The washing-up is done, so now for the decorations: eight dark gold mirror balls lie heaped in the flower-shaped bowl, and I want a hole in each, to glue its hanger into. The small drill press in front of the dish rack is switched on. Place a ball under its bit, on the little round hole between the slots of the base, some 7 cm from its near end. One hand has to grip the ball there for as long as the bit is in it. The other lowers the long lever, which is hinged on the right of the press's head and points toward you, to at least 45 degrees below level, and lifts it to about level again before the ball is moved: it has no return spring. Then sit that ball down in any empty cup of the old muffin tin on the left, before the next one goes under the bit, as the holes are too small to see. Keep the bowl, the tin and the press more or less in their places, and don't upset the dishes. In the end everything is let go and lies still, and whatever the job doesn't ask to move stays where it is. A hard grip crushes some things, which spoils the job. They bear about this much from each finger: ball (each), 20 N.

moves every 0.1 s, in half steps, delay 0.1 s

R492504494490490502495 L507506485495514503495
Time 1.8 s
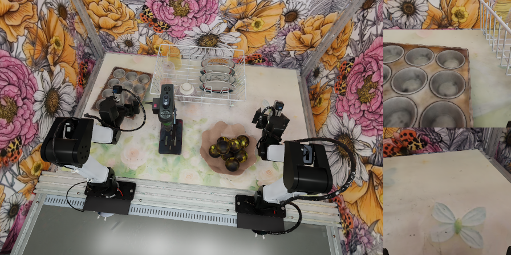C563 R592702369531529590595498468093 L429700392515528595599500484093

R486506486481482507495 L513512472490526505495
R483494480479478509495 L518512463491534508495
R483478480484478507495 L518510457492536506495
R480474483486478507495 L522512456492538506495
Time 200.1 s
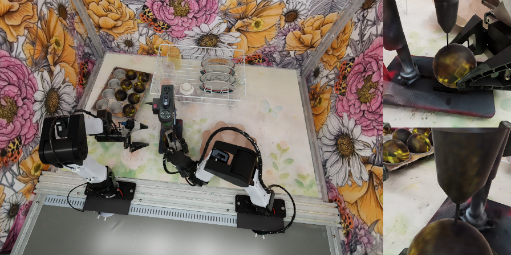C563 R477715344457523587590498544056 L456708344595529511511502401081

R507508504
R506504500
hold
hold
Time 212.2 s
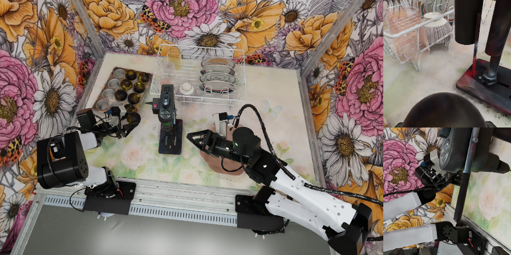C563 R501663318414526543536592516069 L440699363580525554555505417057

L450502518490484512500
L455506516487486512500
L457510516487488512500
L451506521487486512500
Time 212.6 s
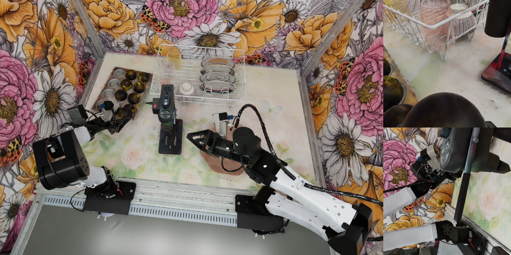C563 R501663318413526543536592516069 L430698369572533561563506422057

L466506513489490509500
L472510508489492507500
L476510506489494507500
L472508511489494507500
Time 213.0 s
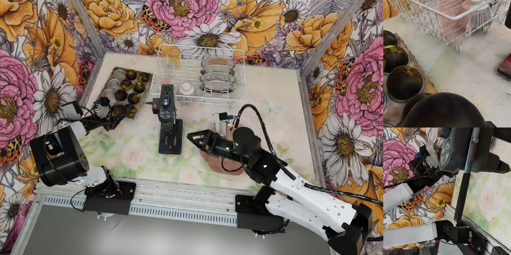C563 R501663318413526543536592516069 L425699372568537563566507425057

L475504511492494506500
L479504506492496506500
L482506503492496506500
L482504506492496506500
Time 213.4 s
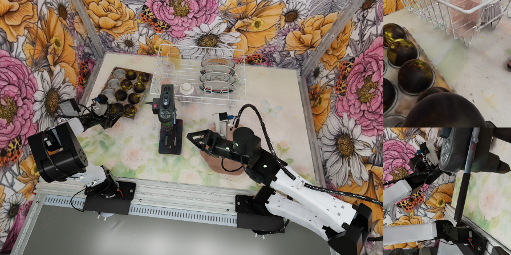C563 R501663318413526543536592516069 L422699374566540564567507426057

L482504506493496505500
L485504503493496505500
L488504498495496503500
L493502496
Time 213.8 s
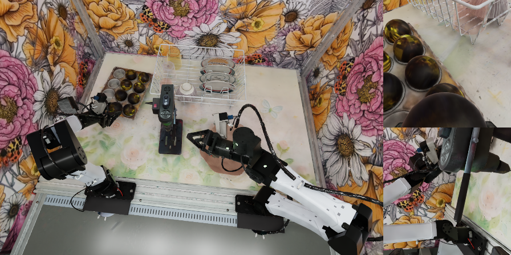C563 R501663318413526543536592516069 L419699375564542564568507427057

L495500496
L495500496
L495500496
L497498497
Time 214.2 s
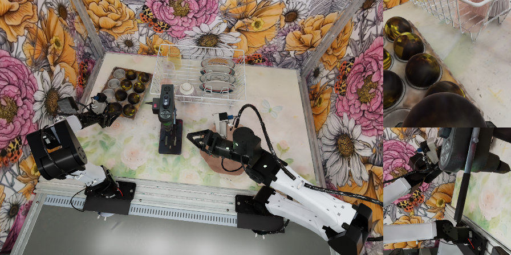C563 R501663318413526543536592516069 L419700375564543564568506427057

hold
L500496500
L500496500
L500494500
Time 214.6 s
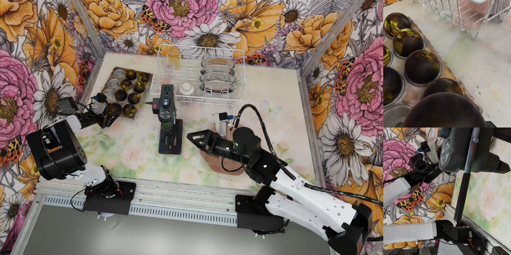C563 R501663318413526543536592516069 L419700375563544563569505428057

L500494500
L499496502
hold
hold
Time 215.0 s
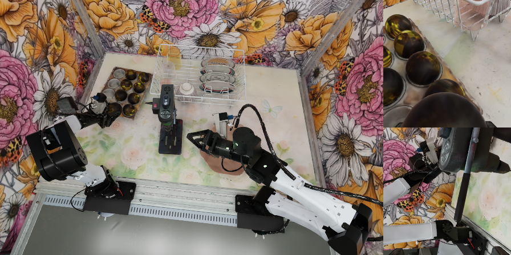C563 R501663318413526543536592516069 L419700375563544564569506428057

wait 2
L490508505495498503500
L478516510488498508500
L461528524481494516500
L449542533475494520500
